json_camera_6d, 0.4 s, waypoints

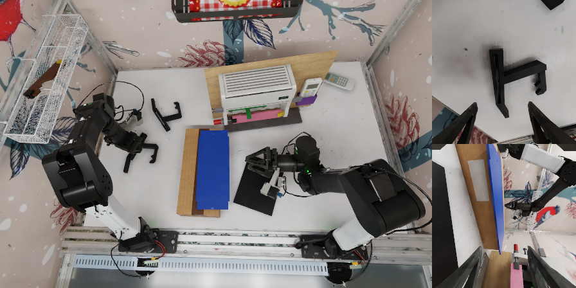R 113 63 783, -97 1 24, -22 -43 -88, 69. L -324 9 892, 11 41 90, 90 35 -27, 79. Camera 853, -8 -39 -92
{"right": {"position": [0.113, 0.063, 0.783], "rotation": [-0.089, 0.904, -0.419, -0.220, -0.428, -0.877], "gripper": 0.069}, "left": {"position": [-0.324, 0.009, 0.892], "rotation": [0.428, -0.842, 0.328, 0.897, 0.349, -0.272], "gripper": 0.079}}

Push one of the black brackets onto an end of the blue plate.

{"right": {"position": [0.084, 0.066, 0.790], "rotation": [-0.034, 0.923, -0.382, -0.216, -0.380, -0.899], "gripper": 0.069}, "left": {"position": [-0.335, 0.007, 0.889], "rotation": [0.408, -0.849, 0.335, 0.910, 0.347, -0.229], "gripper": 0.080}}
